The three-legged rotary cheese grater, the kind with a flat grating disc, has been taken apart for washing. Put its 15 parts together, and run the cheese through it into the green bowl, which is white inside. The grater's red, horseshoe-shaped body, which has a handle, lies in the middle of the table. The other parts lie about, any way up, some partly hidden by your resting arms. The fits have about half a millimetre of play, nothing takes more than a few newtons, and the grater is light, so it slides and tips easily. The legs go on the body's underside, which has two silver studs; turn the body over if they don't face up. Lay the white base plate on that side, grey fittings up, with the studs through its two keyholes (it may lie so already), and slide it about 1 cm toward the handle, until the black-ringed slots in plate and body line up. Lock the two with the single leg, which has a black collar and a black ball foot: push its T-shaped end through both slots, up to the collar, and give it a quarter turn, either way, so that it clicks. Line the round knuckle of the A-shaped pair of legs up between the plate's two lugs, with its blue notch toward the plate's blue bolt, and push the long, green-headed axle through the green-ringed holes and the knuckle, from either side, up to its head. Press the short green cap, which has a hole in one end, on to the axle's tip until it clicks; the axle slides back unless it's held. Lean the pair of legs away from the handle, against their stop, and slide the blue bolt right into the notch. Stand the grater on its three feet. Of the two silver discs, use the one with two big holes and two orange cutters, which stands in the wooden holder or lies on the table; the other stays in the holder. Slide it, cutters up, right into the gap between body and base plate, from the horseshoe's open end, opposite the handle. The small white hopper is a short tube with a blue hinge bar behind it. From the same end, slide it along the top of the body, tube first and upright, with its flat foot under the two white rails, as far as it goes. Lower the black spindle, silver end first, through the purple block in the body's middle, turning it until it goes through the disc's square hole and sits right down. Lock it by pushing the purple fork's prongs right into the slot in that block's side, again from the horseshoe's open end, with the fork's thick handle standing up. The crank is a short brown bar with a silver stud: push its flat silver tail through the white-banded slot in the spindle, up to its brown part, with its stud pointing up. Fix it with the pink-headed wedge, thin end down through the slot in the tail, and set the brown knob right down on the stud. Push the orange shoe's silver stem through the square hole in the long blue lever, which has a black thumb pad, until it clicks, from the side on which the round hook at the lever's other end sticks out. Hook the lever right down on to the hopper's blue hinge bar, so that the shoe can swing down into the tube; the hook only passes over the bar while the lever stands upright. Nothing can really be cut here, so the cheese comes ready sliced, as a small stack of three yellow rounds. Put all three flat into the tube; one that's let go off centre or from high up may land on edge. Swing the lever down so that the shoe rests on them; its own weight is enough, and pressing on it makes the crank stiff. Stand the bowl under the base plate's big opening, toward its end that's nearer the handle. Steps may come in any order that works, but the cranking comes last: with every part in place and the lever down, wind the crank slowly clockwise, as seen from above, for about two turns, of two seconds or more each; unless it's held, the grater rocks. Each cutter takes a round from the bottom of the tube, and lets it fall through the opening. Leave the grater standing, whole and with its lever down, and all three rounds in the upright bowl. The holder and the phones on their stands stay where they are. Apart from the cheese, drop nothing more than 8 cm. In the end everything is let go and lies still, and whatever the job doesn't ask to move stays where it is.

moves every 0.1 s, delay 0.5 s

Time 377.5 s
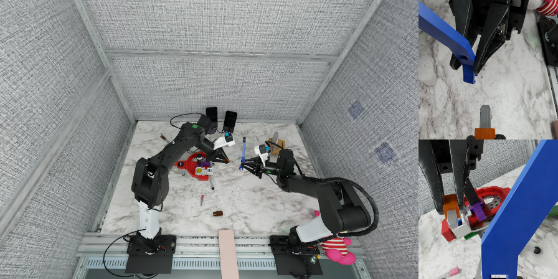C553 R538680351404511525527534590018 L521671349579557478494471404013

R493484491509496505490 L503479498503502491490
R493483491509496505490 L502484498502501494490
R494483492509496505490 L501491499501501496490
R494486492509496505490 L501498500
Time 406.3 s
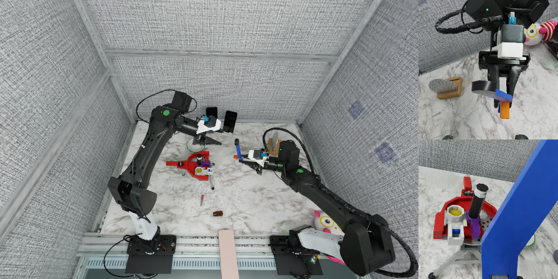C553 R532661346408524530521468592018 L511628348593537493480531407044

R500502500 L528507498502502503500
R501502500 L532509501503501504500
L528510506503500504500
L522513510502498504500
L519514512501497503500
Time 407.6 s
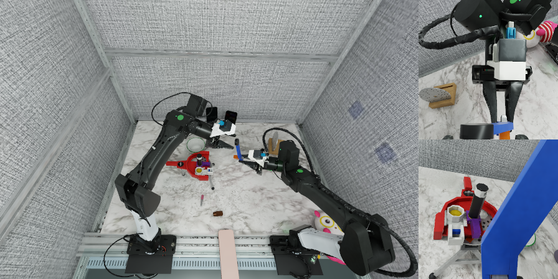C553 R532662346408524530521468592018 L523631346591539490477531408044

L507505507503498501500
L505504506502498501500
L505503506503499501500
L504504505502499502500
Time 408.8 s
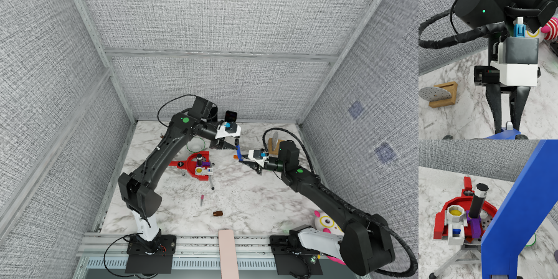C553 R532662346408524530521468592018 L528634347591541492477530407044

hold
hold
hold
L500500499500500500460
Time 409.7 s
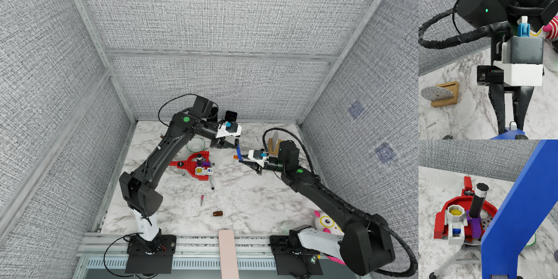C553 R532662346408524530522469593018 L528634348591542492477531408025

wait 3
L500498499
L500498499
R499498500 L500498499
R499498500 L499498500
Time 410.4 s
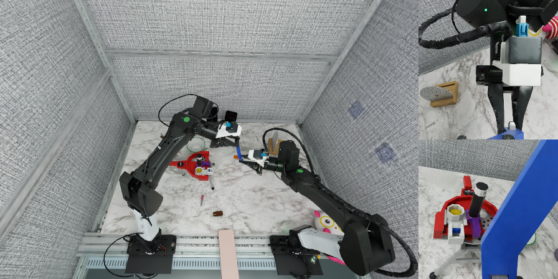C553 R533662346408525530522469593018 L528634348591541492477531408025

R499498500 L499498500
R499498500 L500498499
L500498499
R499498500 L500498499
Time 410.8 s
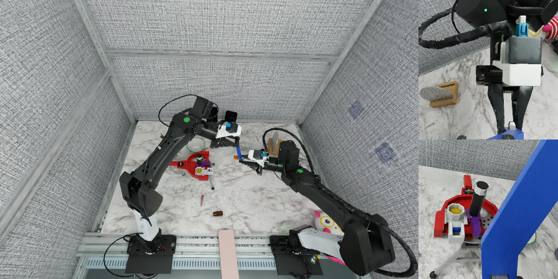C553 R533662346408525530522469593018 L528634348591541492477531408025

L499498500
R499499500500500500514 L500498499
R499500501500500500514
R500500501500500500512
R501501502
R504500502
R507500502
R509499501
R510498499
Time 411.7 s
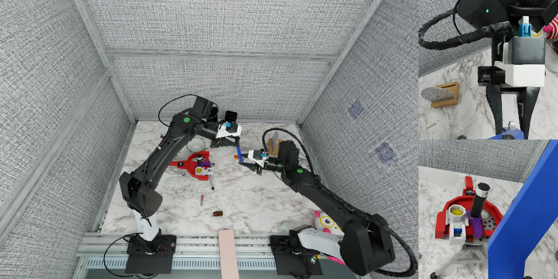C553 R532662346407524529521468593030 L528634348591541492478532408025

R512497499498502499500
R512497498498502499500
R512497498498502499500
R512497498498502499500
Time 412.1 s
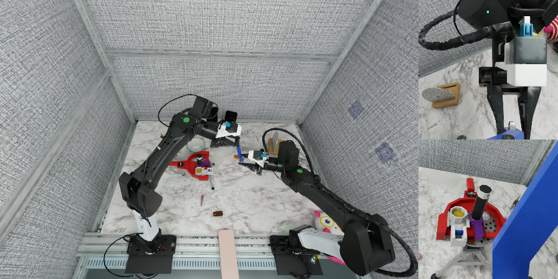C553 R532662345407524528520468593030 L528634348591541492478532408025

R514495497498502499500
R514495497498502499500
R514494497498502499500
R510495499498502499500
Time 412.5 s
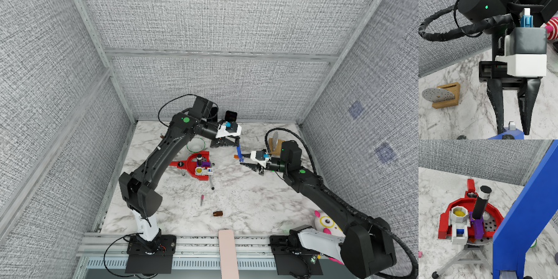C553 R534660344407523528520467593030 L528634348591541492478532408025

R510496499497502499500
R510496499497502499500
R512496498497502499500
R512494498498502499500
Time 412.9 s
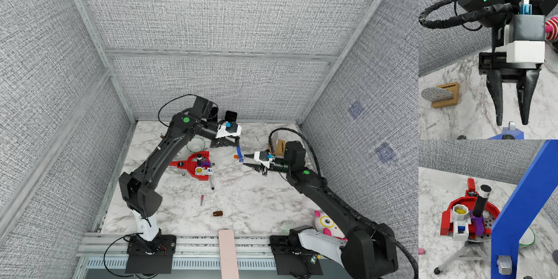C553 R537659343407523528520467592030 L528634348591541492478531408025

R510496498
R507498499
R505500500497502499500
R505500501497502499500
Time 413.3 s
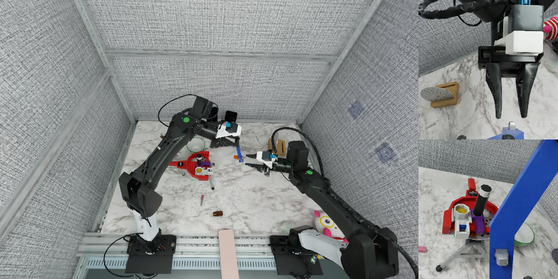C553 R539658343407523528520468592030 L528634348591541492478531408025

R505499501498502499500
R505499502
R504499502
R502500501
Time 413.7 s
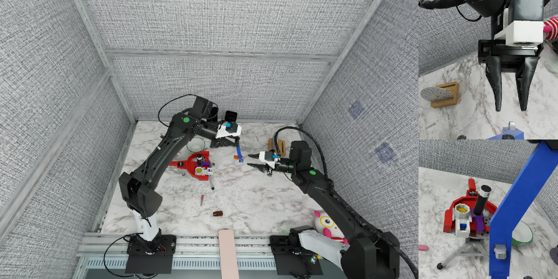C553 R540657342407524528520467592030 L528634348591541492478531408025

hold
hold
hold
hold
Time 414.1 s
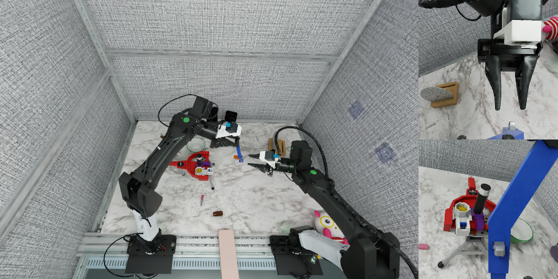C553 R541657342407524529520468593030 L528634348591541492478531408025

R505500496 L497499502500499502490
R508500491500501500500 L494497503499497503490
R507503476499504501500 L492495504498496504490
R503509463498506502500 L492494505498496505490
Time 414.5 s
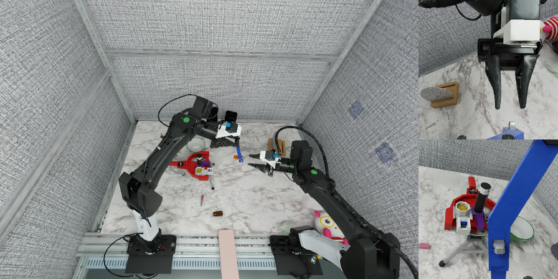C553 R541657342407525529520469593030 L528634348591541492478531408025

R501514466495506502500 L493497506498496505490
R496517478494507502500 L492501508497495507490
R492520490493508501500 L492508511495494509490
R489526495492509501500 L491510512494494510490
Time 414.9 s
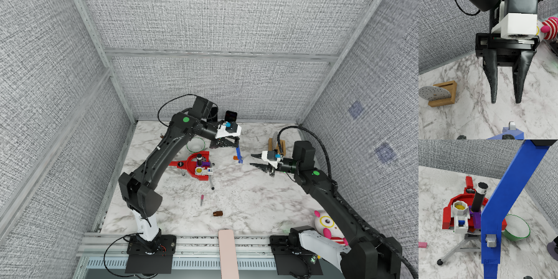C553 R543655340408524532523466591030 L527633347590542492478530407025

R490522499494510501500 L490511513493493510490
R491516503497510502500 L489514512492493511490
R491513505498510502500 L488515511492493511490
R491514506498510502500 L488517511492493512490
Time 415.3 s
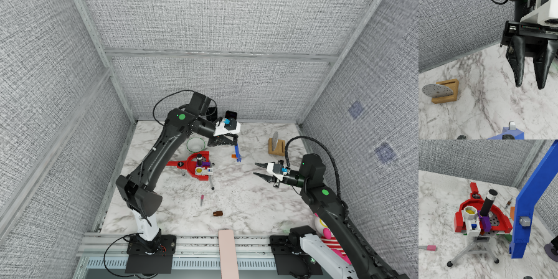C553 R543656329409521536527466590030 L525628346589545494480529407025

R490513506499510502500 L487519511492493512490
R490513508500510502500 L487522512491492513490
R490512508500509502500 L486525512491492513490
R489511510501509503500 L484530512490492514490
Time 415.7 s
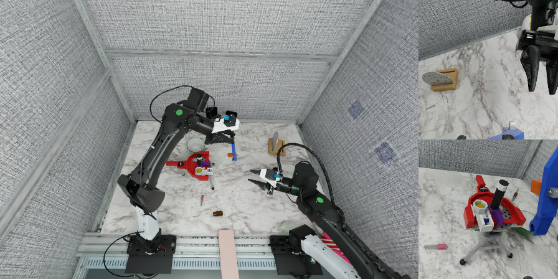C553 R539661326411523539532470590030 L521627347587550497483524405025

R489510510501509503500 L483534512490491515490
R488512510500509503500 L480539513490491516490
R488510510501509503500 L478544513490491516490
R488508511502509504500 L479543512491493514490
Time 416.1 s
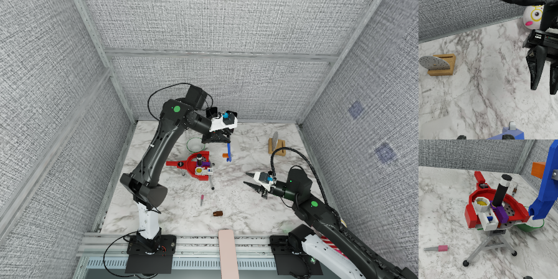C553 R535665325413524543536472589030 L518629348582557499487518403025

R488507511502508504500 L480535509494495510490
R489506512502508504500 L483521505499497506490
R489505511502507505500 L485514503501499503490
R488503510503507505500 L490505504504500501490
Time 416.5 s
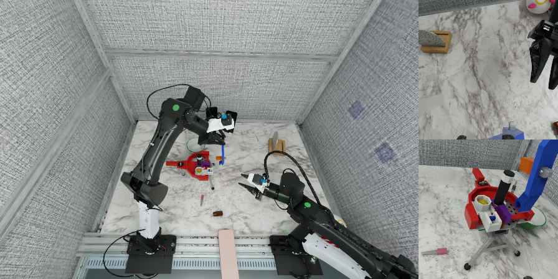C553 R531669325415525546539473588030 L513636350575566500492508401025

R488504510503506505500 L494502505504500500490
R488503510503506505500 L497502505504501501490
R489503511503506505500 L498503504
R489503509503506505500 L498503504
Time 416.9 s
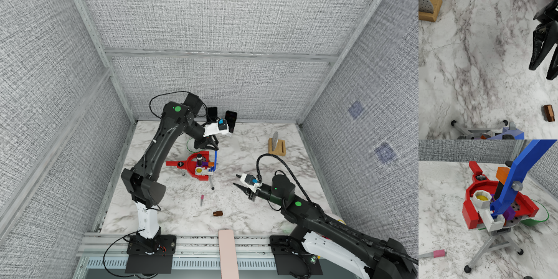C553 R527674327417527549543474586030 L507646351569572497497498400025

R490501508503505505500 L498503504
R492499507503505505500 L499502504
R495496506503504506500 L499502503
R495496505503504505500 L499502503
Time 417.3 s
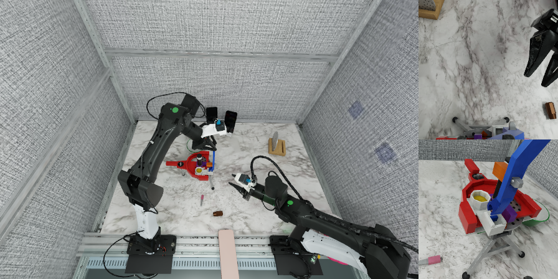C553 R522677330419527552546474585030 L506646351570572498497500400025

R494497505503503505500 L500501502
R492499505502503505500 L500501502
R492499505502503505500
R494495504502503505500
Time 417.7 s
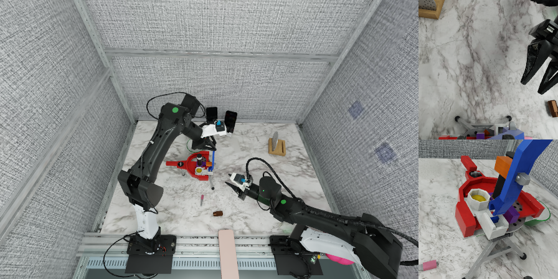C553 R520680331420527554548474584030 L506647351569572499496502400025

R496491503503503505500
R498489502503503505500
R497490502503502505500
R498490502503502505500 L501502501
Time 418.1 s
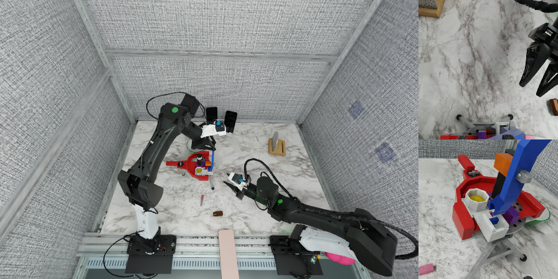C553 R518682332421527555549474583030 L506647351569573499496503400025

R498490502503502505500 L501502501
R498492501502501504500 L501502501
R499496501501501503500 L500502500
hold
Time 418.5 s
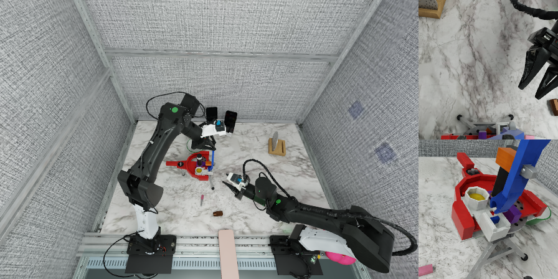C553 R518682332421527556550474583030 L506646351569573500496503400025

hold
R500502499
R501503499
R501504499
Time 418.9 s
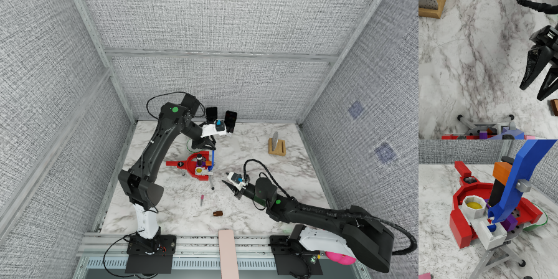C553 R517679333421522557552474582030 L506647352569573500496503400025

R501504499
R501504499
R501503499
R500502499
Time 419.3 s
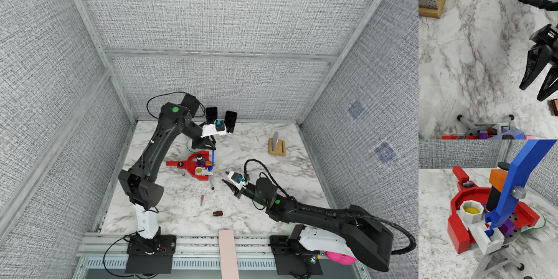C553 R517679333421521558552474581030 L506647352569573500496503400025

hold
hold
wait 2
L500501501500499500490
L500504502500498501490
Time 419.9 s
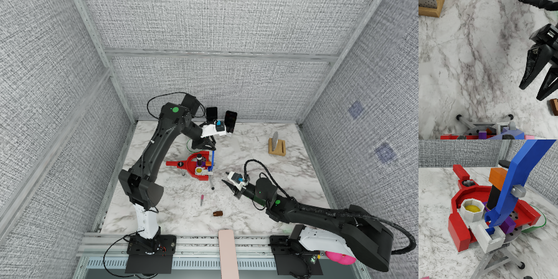C553 R517679333421521558552474581030 L506647352568573499496502400025

L499503502
L499502502
L499501501
hold
L499497500
L498494499
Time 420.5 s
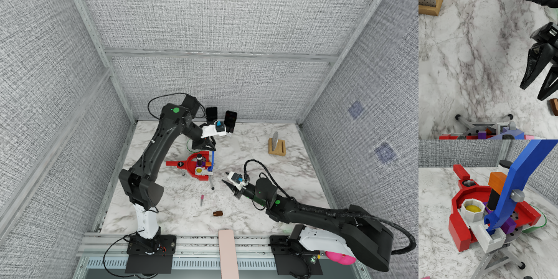C553 R517679333421521557552474581030 L506649352568573498496501400025

L498494499
L498494499
L498494499
L499495499
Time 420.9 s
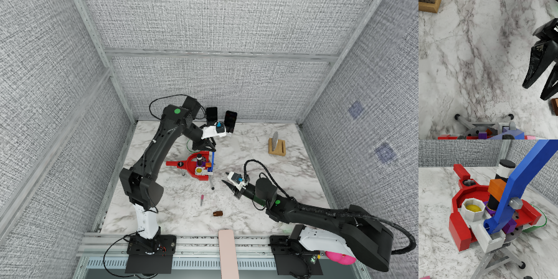C553 R517679333421522557552475581030 L506651353568573498497501400025

L499496500
hold
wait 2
L500501501
hold
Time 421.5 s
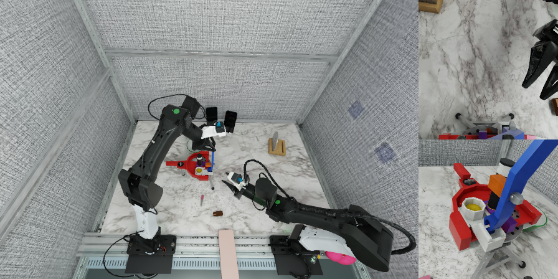C553 R517680333421522557552475581030 L506649352568573500498502400025

L500502501
L500504501
L500506500
L500509500
L500511499
L500514500
L500514501
L501517502
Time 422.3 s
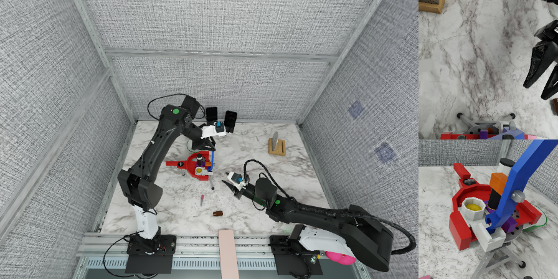C553 R517680333421522557552475581030 L506650353568573501498503400025

L501520502
L501520502
L502520503497500502490
L502521503497500502490
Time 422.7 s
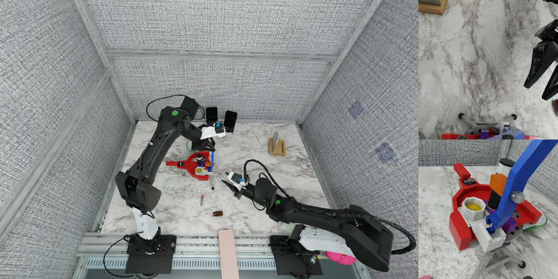C553 R517680333421522557552475581030 L505649352569573502498505400025

L502521503497501503490
L502521503497501503490
L503521504496501503490
L502520504496501503490
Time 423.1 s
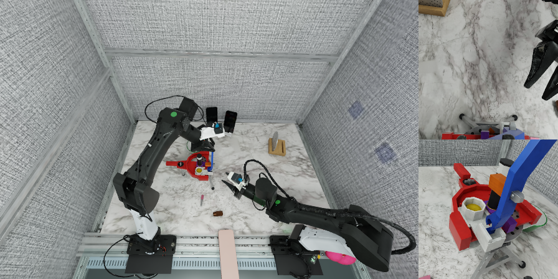C553 R517680333421522557552475581030 L505649352569572504499506400025

L501520504497501504490
L501520504497501504490
L501520504497501504490
L501520504497501504490
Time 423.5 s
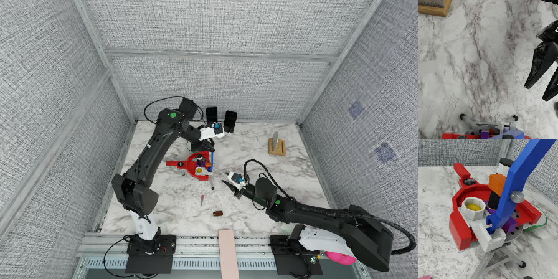C553 R517680333421522557552475581030 L505649352570571504500506400026

L501520504497501504490
L500520504497501504490
L500520504497501504490
L500500500500500500490
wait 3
L501499499
L501498499
L500496500
L500494500
L500492500
L499490499
L499491497
L499492496
L500493496
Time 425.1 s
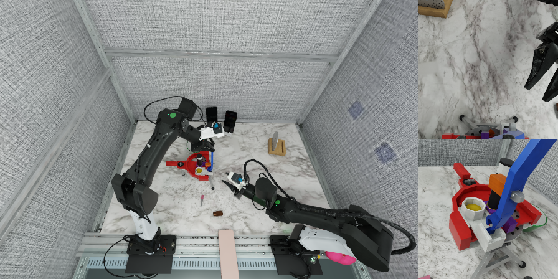C553 R517680333421522557552475581030 L505649352570571504500506400026

L500493497
L500493497
L500493497
L500494497
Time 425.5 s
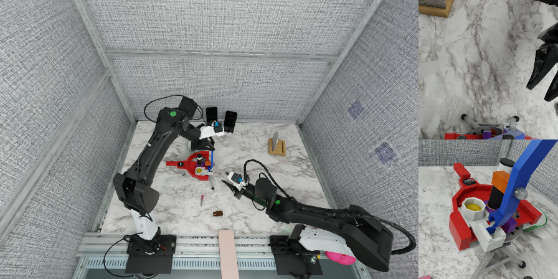C553 R517680333421522557552475581030 L505649353570571504500506400026

L500496498
L500498498
hold
hold
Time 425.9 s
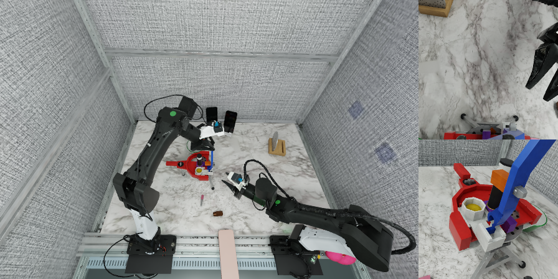C553 R517680333421522557552475581030 L505648352570571504500506400026

hold
hold
L503501499499502500490
L505503499499503501490
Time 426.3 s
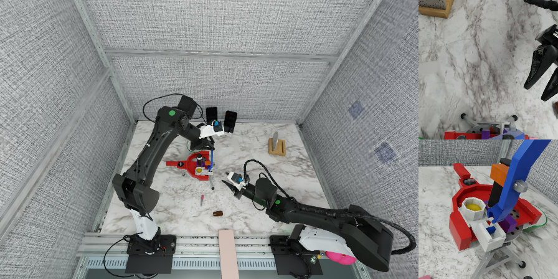C553 R517680333421522557552475581030 L504647352570571504500506400026

L506504499498503502490
L506504498498503502490
L503502497498502502490
L501501498
L500500498
hold
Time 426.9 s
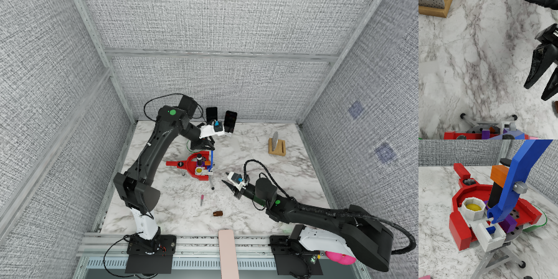C553 R517680333421522557552475581030 L505648353569572503499505400026

hold
hold
hold
hold
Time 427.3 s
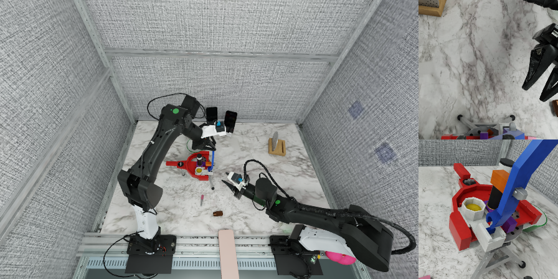C553 R517680333421522557552475581030 L506648352569573500497503400026

hold
hold
hold
L499502501
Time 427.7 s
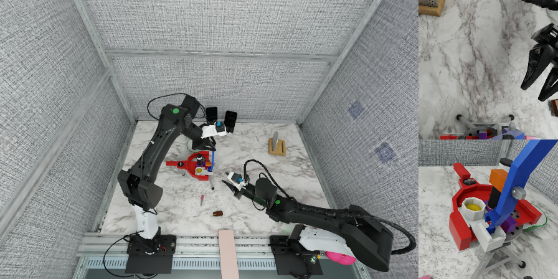C553 R517680333421522557552475581030 L506648352568573500497503400026

L499505501
L499504501
L499504501
L499503501
L499503501
L499503501
L499503501
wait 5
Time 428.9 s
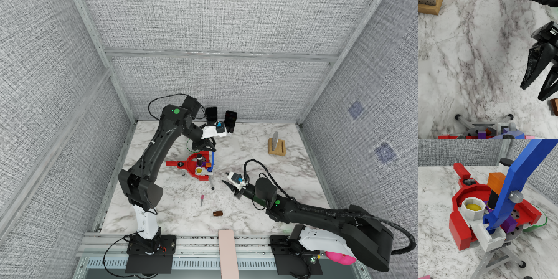C553 R517680333421522557552475581030 L506650352568573499497502400026

hold
hold
L500499501
L499499501
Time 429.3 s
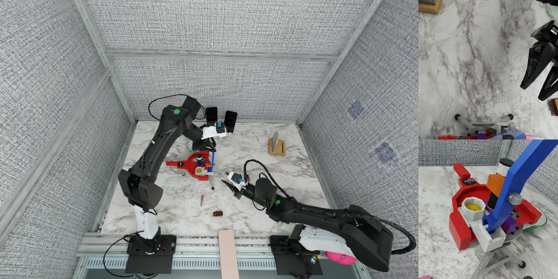C553 R517680333421522557552475581030 L506650352568573499497502400026

hold
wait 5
L500499498
L500499498
L499499498
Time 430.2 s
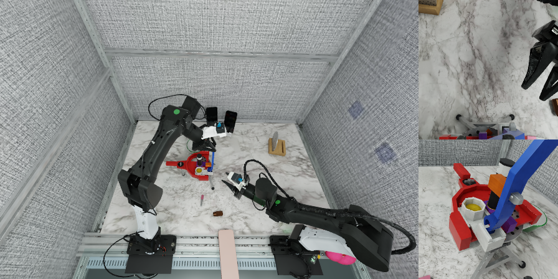C553 R517680333421522557552475581030 L506650352568573500496504400026

hold
hold
hold
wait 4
L500500500
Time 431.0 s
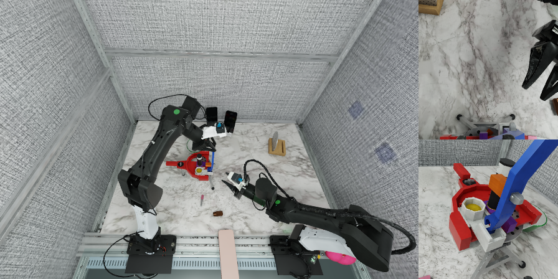C553 R517680333421522557552475581030 L506650352568573500496503400026

L500501501501499499490
L500503501
L500504501
L500505501
L500505501
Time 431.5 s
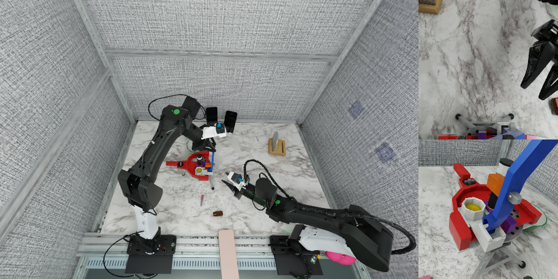C553 R517680333421522557552475581030 L506650352568574499496503400026

L500507501
L500508501
L499506500
L499506500
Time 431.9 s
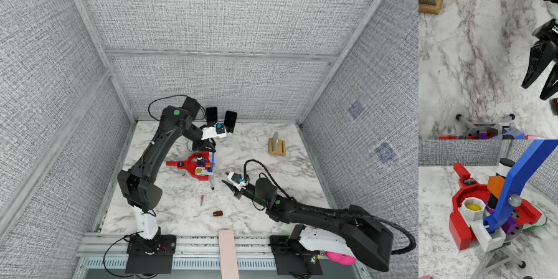C553 R517680333421522557552475581030 L506651352568573500496503400026

L499506500
L499506500
L499504501
L499503501
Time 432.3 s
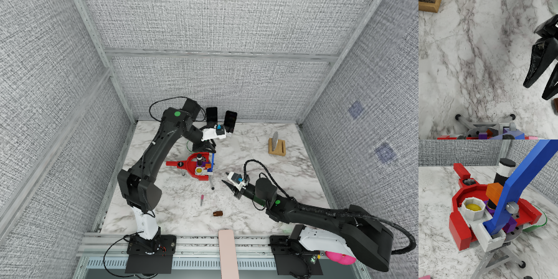C553 R517680333421522557552475581030 L506653352568573500496503400026

L500503501
L500503501
L499503501
L500503501
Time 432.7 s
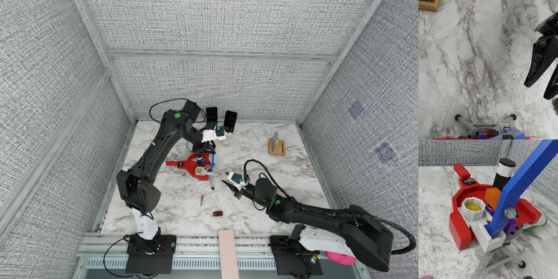C553 R517680333421522557552475581030 L506654352568573500496504400026

L500504502
L500504502
L500504502
L501503501
